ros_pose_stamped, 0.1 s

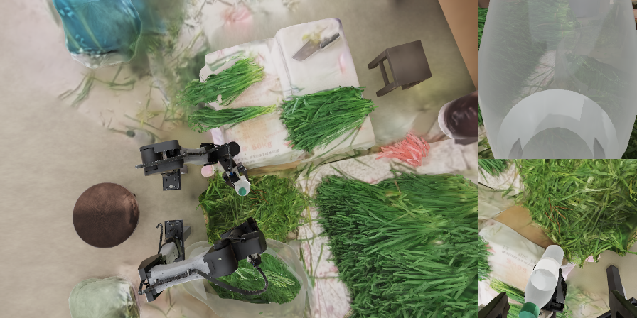R 322 -74 536, 26 16 -95, -83 -46 -30, 85. L 332 72 378, 48 -84 -24, -88 -47 -10, 61. Camera 305 109 1439, 2 7 -100, 100 -7 1
right_pose: {position: {x: 0.3225, y: -0.0739, z: 0.5364}, orientation: {x: -0.852, y: 0.501, z: -0.071, w: 0.135}}
right_gripper: {position: 0.0854}
left_pose: {position: {x: 0.3317, y: 0.0716, z: 0.3778}, orientation: {x: 0.658, y: -0.430, z: 0.549, w: 0.283}}
left_gripper: {position: 0.0608}

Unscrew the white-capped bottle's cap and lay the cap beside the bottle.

right_pose: {position: {x: 0.3104, y: -0.0513, z: 0.5342}, orientation: {x: -0.819, y: 0.562, z: -0.054, w: 0.097}}
right_gripper: {position: 0.0870}
left_pose: {position: {x: 0.3404, y: 0.0361, z: 0.3778}, orientation: {x: 0.607, y: -0.474, z: 0.572, w: 0.282}}
left_gripper: {position: 0.0209}
